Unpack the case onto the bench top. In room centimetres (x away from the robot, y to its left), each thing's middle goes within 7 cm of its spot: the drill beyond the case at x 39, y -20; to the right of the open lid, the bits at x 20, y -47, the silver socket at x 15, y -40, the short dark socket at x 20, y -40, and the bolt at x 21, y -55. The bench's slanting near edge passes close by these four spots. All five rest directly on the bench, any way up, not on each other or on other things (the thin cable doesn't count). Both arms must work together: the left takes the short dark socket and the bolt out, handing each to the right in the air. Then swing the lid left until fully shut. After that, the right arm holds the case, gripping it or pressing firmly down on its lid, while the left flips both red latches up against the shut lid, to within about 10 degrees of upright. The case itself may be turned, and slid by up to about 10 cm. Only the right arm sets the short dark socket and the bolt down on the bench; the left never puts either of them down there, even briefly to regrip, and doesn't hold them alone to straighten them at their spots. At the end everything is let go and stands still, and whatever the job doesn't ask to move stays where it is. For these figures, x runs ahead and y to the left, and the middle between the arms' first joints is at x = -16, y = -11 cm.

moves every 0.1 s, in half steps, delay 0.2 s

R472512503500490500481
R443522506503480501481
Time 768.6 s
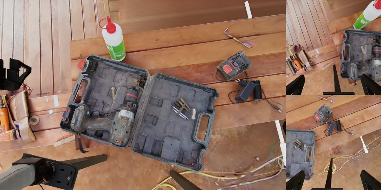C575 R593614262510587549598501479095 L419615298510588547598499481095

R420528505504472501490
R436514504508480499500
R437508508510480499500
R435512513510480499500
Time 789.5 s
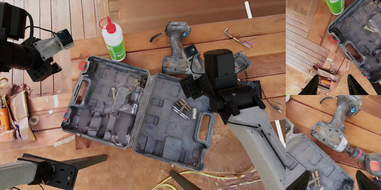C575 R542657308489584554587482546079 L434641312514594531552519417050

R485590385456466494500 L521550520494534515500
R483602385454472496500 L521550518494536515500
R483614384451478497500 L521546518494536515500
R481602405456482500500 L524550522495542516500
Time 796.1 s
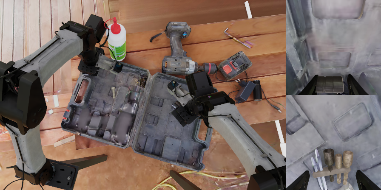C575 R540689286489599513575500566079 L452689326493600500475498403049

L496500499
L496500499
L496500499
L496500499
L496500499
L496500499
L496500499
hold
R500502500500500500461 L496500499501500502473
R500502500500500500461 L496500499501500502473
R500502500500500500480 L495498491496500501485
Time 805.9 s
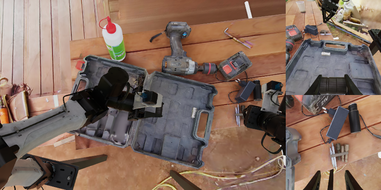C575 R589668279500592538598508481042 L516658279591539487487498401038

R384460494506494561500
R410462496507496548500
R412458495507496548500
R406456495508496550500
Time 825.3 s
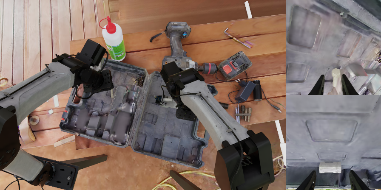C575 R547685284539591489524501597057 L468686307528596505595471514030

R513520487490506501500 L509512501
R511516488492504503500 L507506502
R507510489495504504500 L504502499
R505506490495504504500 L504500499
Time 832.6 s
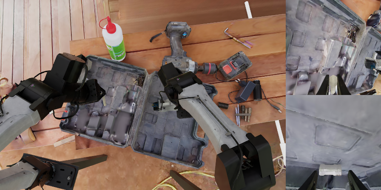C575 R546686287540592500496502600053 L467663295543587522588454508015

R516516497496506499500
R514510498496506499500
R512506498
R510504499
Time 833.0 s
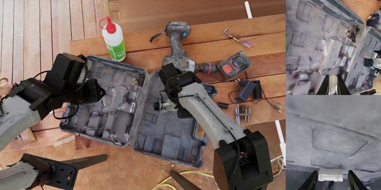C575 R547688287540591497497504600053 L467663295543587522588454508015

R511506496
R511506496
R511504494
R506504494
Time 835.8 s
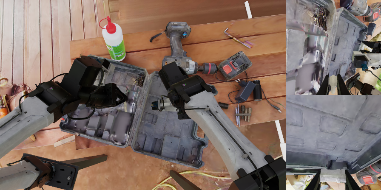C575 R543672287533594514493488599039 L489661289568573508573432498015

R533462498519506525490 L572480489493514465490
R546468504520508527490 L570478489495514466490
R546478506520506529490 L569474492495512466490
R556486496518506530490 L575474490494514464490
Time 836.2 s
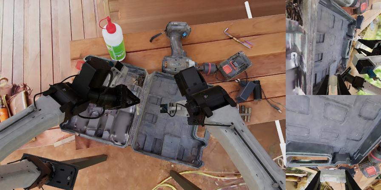C575 R550668284525595517501482598039 L499660287579562500562421496015

R565484498521508533490 L580476486492516463490
R562482503524508534490 L582474488493516460490
R551484506525506532490 L577472489494516462490
R544498511518504530490 L553472493496510470490
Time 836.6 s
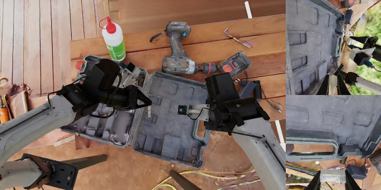C575 R563670278513598517513482597039 L510659285587549492549413495015

R539514510511500526490 L529472499499506479490
R526512515509498520490 L514474504501502485490
R509526516501494515490 L509482503501502491490
R494536519495492510490 L507488502500502494490
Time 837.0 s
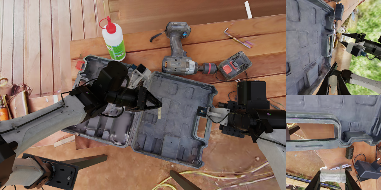C575 R573673275503599517523483596039 L515657284591540488540409495015

R489544518492492507490 L505490503
R490534520494494506490 L505492503
R494520525499494504490 L503494503
R494504527505496503490 L503498503
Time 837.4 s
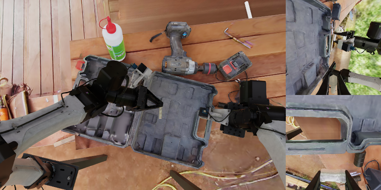C575 R573682275499600507522493597039 L516656283591538487538408495015

R495498529507496502490
R495496529507496502490
R495500529505496503490
R494504527505496503490 L501496502
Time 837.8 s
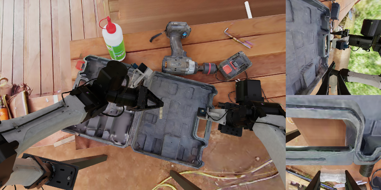C575 R573685274498600503522497598039 L516656283592538487538408495015

R496504527505496503490 L501496502
R496502527505496503490 L501496502
R494496527507496502490 L501496502
R494490527509496503490 L501496502
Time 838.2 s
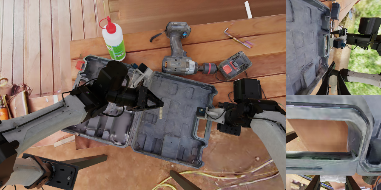C575 R573689274498600500522501598039 L516656283592538487538408495015

R494486527509496503490
R494486527509496503490
R496486527509496503490
R495488523509496503490
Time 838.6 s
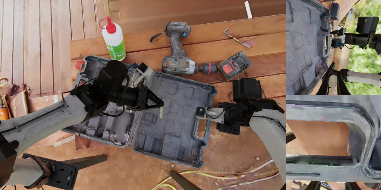C575 R573689275498600499521501598039 L516655284592538487537407495015

R496490518509498501490
R498492513506498500490
R499492511
R498494507
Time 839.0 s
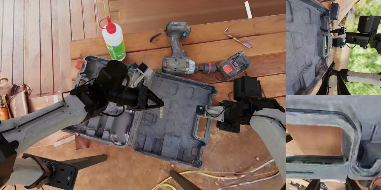C575 R573688277497600502520499598039 L516655284592538487537407495015

R499496504
hold
hold
hold
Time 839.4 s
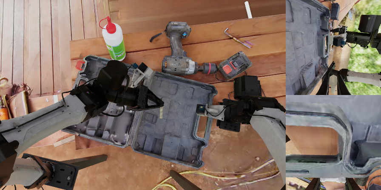C575 R573688278497600503520497598039 L516655284592538487538408495015

R499506498498500501490
R501512496494500502490
R501514497
R499514496
R499514496494500500517
R499512496494500500517
R501512496494500500514
R500512494
R501514491494502500500
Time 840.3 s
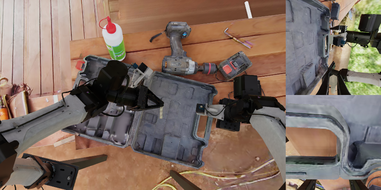C575 R573688279497600503520497598055 L516655284592538487538408495015

R499512492
R500460494512502498500
R501410496531500498500
R488378496544504498473
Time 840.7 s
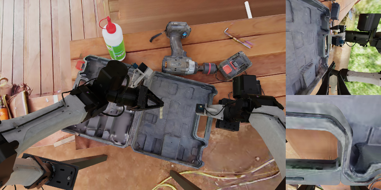C575 R573689278497600502520499598055 L516655284592538487538408495015

R476366497548506499473
R471410495525516511486
R469456489501526523500
R473484488483534533500
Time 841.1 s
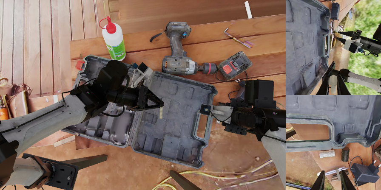C575 R571669279497597526521475595028 L516655284592538487538408495015

R472484492483540537500
R470480493482542540500
R469478489482542540500
R465478490480542542500
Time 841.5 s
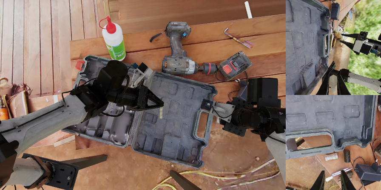C575 R567667278486597519539488591028 L516655284592538487538408495015

R461480490480542542500
R460480492480544542500
R460478492480544542500
R458476495481544544500
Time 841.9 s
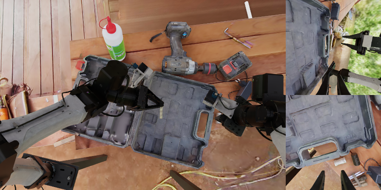C575 R562664276471595514556505583028 L516655284592538487538408495015

R459476497481544544500
R457476497481542544500
R457476497481542544500
R457478497481542544500
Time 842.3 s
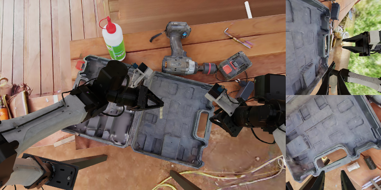C575 R556662275456589512568524569028 L516655284592538487538408495015

R458480495479542545500
R458478495481542544500
R460474499483544544500
R458468501487544542500
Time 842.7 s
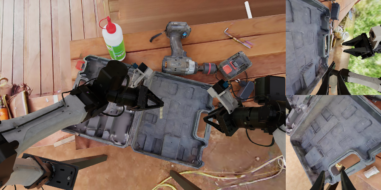C575 R551660274442581512574546550028 L516655284592538487538408495015

R459462503489544542500
R460462505489542542500
R460462507489542544500
R461464509489540544500
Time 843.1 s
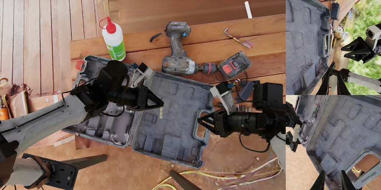C575 R545658272432571517572563528028 L516655284592538487538408495015

R461464509489540544500
R460464513489540544500
R460464513491540543500
R457462516491536543500
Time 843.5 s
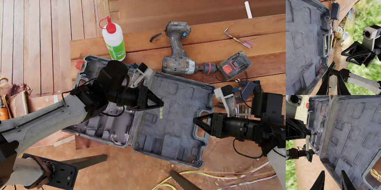C575 R541657271424560526563577506028 L516655284592538487538408495015

R453460518492532540500
R446462522497516530500
R446466522502502518500
R451470523506494511500
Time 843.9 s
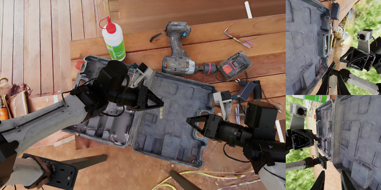C575 R534655271420550533549587488028 L516655284592538487538408495015

R459478518506490506500
R466480520508492506500
R472478518512492504500
R473478515512492504500
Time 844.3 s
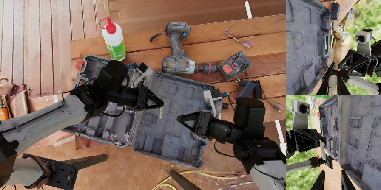C575 R528655272417548529546588487028 L516655284592538487538408495015

R475478514511492503500
R475478514511492503500
R475480513511492503500
R480482511509494503500
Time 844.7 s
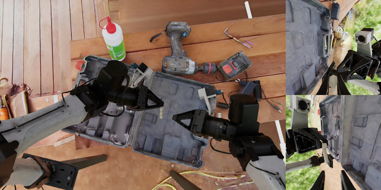C575 R524654273416548526547588489028 L516655284592538487538407495015

R487482511509496503500
R493480511511498503500
R493480511511498503500
R493482511511498503500
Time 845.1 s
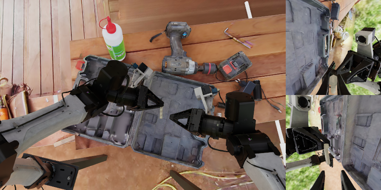C575 R523654273416548524547588489028 L516655284592538487538407495015

R493482511511498503500
R494482508511498503500
R496484508509498503500
R497488505505498503500
R499492503
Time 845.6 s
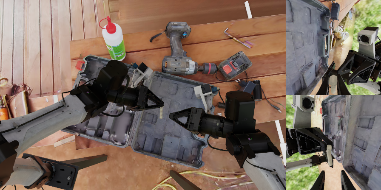C575 R522653274415547525546588492028 L516655284592538487538407495015

R500496500
hold
hold
hold
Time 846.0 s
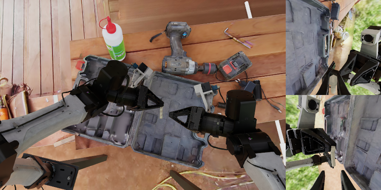C575 R522652274414545525545589494028 L516655284592538487538407495015

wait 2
R484508497497496499500
R470512497493490498500
R464516499493490498500
R470518504491492499500
R478520503491494499500
R481516506493496498500
R482514508493496498500
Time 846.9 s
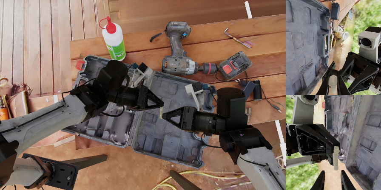C575 R516654274413546518546589495028 L516655284592538487538407495015

R487512506495498497500
R489512506495498497500
R487514504493498498500
R485516505493496498500
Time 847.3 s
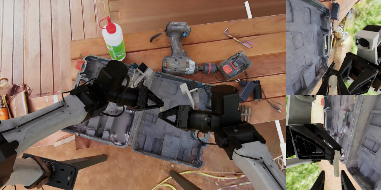C575 R514655274413546516546588495028 L516655284592538487538407495015

R489516504493498498500
R494512502
R498510501
R498508501
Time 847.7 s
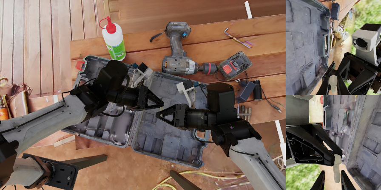C575 R512656275413547513547588495028 L516655284592538487538407495015

R499508503
R499508503
R499508503
R498506501
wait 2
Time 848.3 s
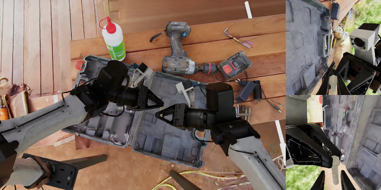C575 R512656275413547513547588493028 L516655284592538487538407495015

hold
hold
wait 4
R503502501502500499471
R503502501500500500471
